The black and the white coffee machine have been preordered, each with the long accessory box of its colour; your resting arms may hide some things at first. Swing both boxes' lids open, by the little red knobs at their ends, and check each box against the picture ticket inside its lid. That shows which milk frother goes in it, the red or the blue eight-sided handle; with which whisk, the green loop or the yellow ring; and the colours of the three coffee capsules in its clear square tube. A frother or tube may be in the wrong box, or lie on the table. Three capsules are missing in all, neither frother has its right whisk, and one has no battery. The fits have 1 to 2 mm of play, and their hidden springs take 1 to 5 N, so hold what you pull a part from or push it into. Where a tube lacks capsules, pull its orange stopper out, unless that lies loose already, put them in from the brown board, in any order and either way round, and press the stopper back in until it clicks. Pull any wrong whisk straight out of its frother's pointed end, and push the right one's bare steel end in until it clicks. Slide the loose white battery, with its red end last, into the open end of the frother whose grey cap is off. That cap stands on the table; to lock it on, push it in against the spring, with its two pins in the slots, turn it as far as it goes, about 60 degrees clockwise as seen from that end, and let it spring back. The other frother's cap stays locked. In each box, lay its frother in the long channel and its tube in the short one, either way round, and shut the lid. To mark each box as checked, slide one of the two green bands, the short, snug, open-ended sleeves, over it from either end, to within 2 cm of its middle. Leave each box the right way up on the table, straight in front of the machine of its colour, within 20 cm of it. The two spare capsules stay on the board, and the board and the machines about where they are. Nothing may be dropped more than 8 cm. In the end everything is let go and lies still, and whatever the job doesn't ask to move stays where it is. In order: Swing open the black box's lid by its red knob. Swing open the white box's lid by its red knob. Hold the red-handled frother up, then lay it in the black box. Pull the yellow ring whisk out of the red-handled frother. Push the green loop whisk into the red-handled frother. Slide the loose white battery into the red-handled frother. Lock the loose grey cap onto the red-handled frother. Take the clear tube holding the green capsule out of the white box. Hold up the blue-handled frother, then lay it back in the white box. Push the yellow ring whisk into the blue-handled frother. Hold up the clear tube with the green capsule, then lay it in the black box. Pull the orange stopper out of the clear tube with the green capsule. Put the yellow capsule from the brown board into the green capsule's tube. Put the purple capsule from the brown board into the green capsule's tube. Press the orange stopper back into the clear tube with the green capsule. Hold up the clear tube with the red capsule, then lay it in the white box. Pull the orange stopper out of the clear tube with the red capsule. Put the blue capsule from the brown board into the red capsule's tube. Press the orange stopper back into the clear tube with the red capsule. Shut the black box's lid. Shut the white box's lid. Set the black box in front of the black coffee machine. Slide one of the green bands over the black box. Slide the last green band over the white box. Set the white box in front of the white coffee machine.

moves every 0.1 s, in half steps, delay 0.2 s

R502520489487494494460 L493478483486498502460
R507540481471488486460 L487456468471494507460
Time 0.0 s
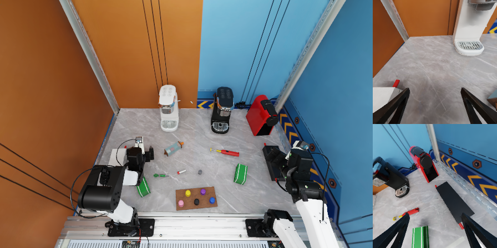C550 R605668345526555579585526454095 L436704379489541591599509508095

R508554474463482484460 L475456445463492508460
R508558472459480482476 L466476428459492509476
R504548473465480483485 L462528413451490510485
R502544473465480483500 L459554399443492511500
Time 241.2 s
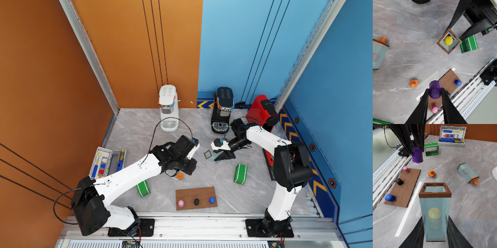C550 R533691354424563481475499597036 L509679341548584526579473445024

L553446542485510468490
L547482513489510480490
L538506494494510487490
L538506496498508490490
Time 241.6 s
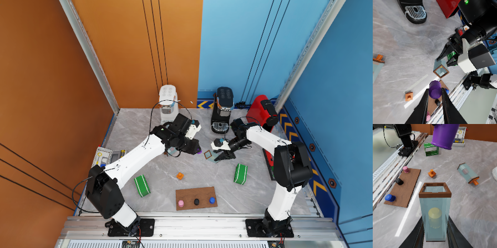C550 R533691354424563481475499597036 L515671352560578519573456448024

L535502501500504490490
L533506501501504492490
L531508501501502494490
L528510499501502494490
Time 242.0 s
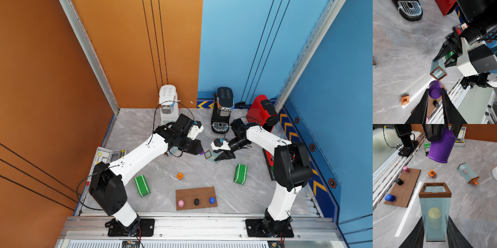C550 R533691354424563481475499597036 L518672352561577517572455447024

L528512499501502494490
L522508500
L518502501
L516498499
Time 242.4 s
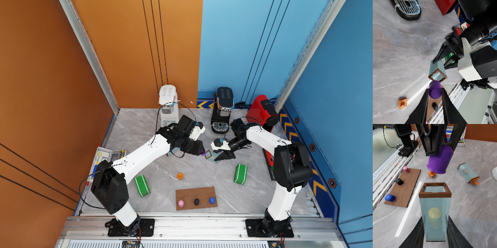C550 R533691354424563481475499597036 L520674352562577517571454447024

L516496497
L514498498
L514498498
L512498498
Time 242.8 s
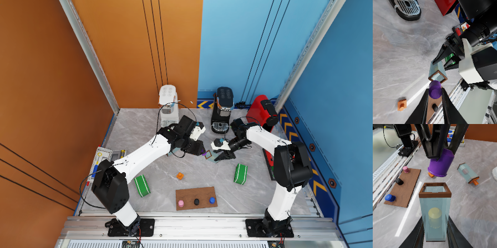C550 R533691354424563481475499597036 L520674352562576517571454447024

L508498499
L506500499
hold
hold
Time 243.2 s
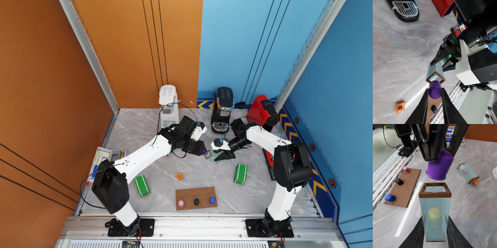C550 R533691354424563481475499597036 L522674352564575518570453446024

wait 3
L502504498
L506510497
L506510497
L508510501
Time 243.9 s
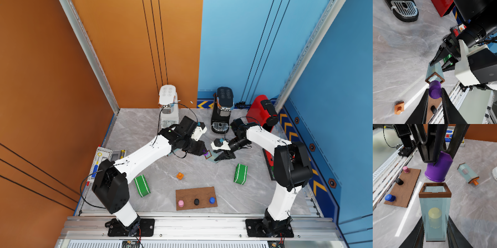C550 R533691354424563481475499597036 L522674352564575517570453446024

L507508503
L507506505
L507506505
L505504505
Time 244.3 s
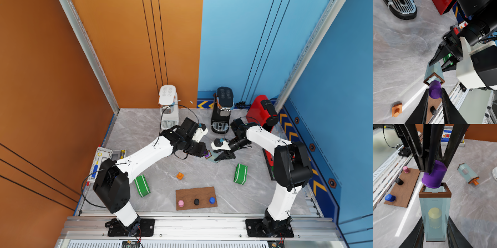C550 R533691354424563481475499597036 L524676351564575516569452446024

L501502506
L499500506
L499500506
L499500504
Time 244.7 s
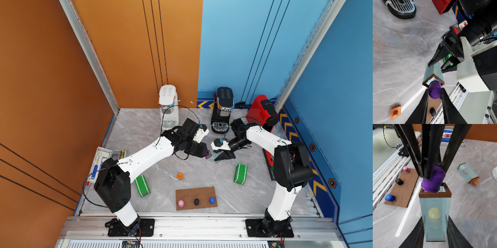C550 R533691354424563481475499597036 L524677351564575516569452446024

L497500505
L497500505
L497500505
L497500505
L496500503
L498498502
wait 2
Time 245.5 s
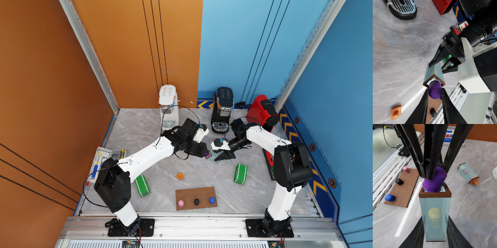C550 R533691354424563481475499597036 L524677352564575517570453446024

hold
L503498504
L503498506500500502490
L506498509
L508498511503498504490
L508496509508496499490
L507498505511492494490
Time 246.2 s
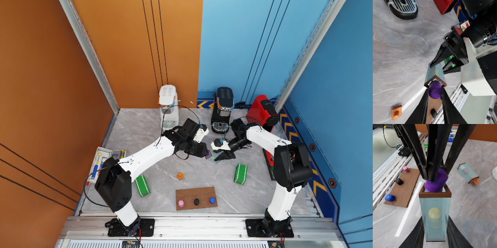C550 R533691354424563481475499597036 L525678352563576517571454446024

L508502501516490487490
L504498499520486485490
L502494500522486484490
L502496498522486484490
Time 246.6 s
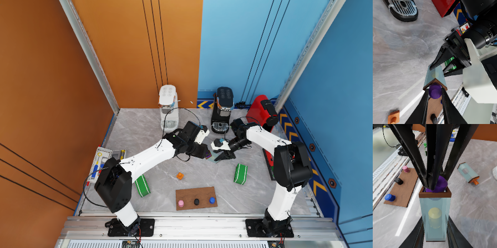C550 R533691354425563481475500597036 L526679352566571525570454446024

L500494498515490490490
L498492498509492492490
L500492500504496497490
L498492498
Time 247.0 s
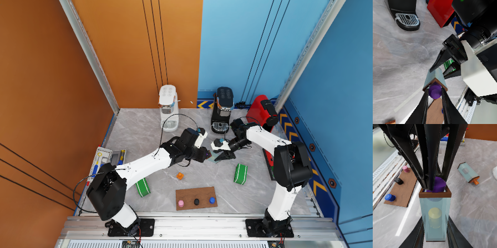C550 R533691354425563481475500597036 L526680352568566533571454446024

L498494498
L498494498
L498494498
L498494498
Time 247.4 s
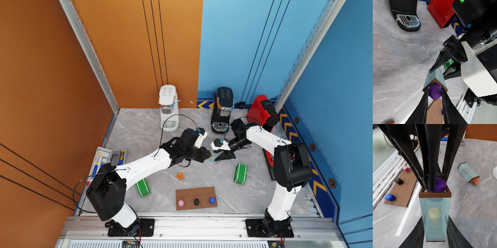C550 R533691354425563481475500597036 L526680352568565534571454446024

L498494498
L500496498
hold
hold
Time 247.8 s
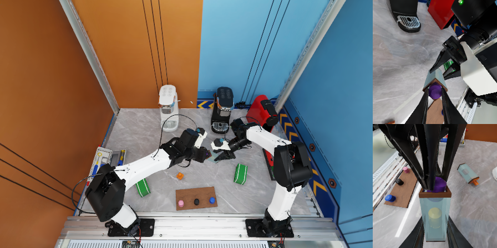C550 R533691354424562480475500597036 L526679352568565534571455446024

hold
L500498498500500500514
L500498498500500500514
L500498498500500500513
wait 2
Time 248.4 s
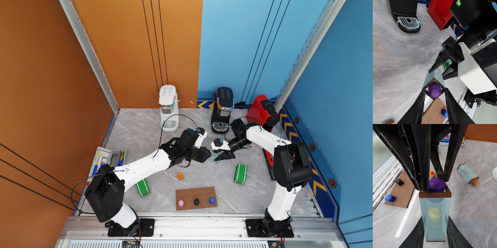C550 R533691354424562480475500597036 L526679352568565535571455446036

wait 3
L485488492
L471474486
L450474478495498507500
L439478473490496514500
L433514476482492525500
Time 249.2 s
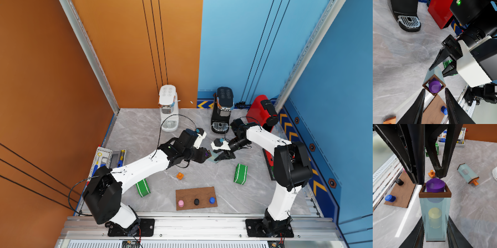C550 R533691354424562480475500597036 L522675349567566534572455447037

L436540478475490536500
L438554482472490541500
L439556486472488543500
L437566488471486545500
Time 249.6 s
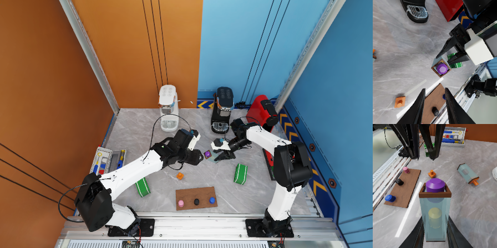C550 R533691354424562480475500597036 L514678345557576530579460453037

L435570484469484548500
L433566485469484548500
L431562485469482548500
L433560485471482545500
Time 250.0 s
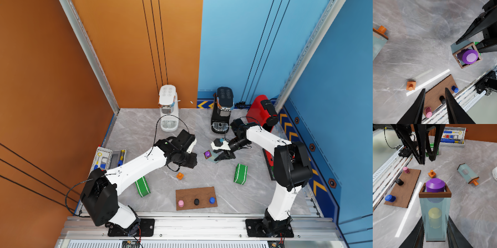C550 R533691354424562480475500597036 L505689342535592520589474464037

L435556484472484543500
L447544488477486534500
L458536493482490527500
L467532495485490523500
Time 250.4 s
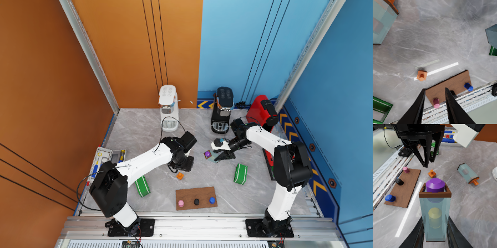C550 R533691354424562481475500597036 L498698340517598510595486472037

L473530496487492520500
L475530498489492518500
L478526500490494516500
L480522499490494514500
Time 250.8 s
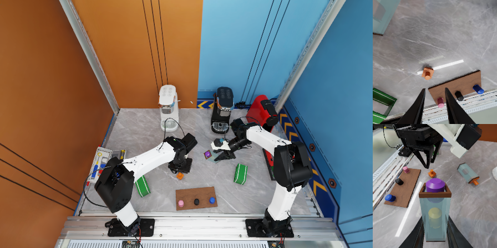C550 R533691354424562481475500597036 L495702339510599506596492475037

L480524499490494514500
L479526497490494516500
L479524497490494514500
L481518497492494511500
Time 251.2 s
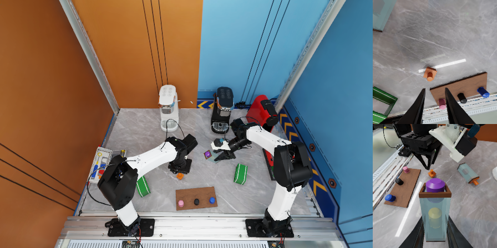C550 R533691354424562481475500597036 L494704339506600504597495476037

L483514497491496509500
L483512497493496509500
L485512496493496509500
L485512496493496509500
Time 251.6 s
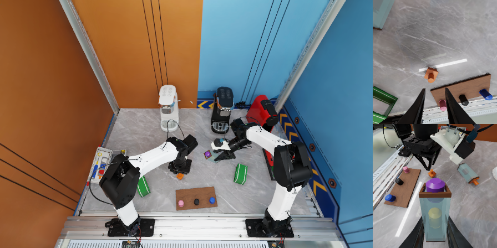C550 R533691354424562481475500597036 L493705339505600504597496477037

L485512496493498509500
L488508498493498507500
L492502499497498505500
L496498501
L502496502
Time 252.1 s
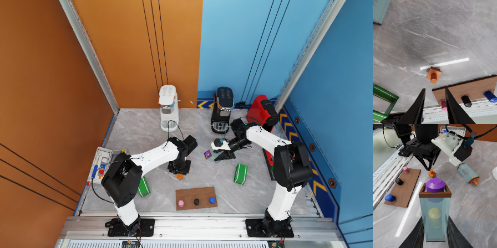C550 R533691354424562481475500597036 L491707338501600501598499479037

L502496502
L502496502
hold
hold
